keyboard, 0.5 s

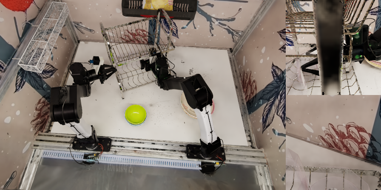R 37 824 711, -43 13 89, 90 0 44, 85. L -143 736 546, 93 0 37, 37 -1 -93, 18. Camera 951, 1 88 47, 100 -1 0

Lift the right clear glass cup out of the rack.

L> x18
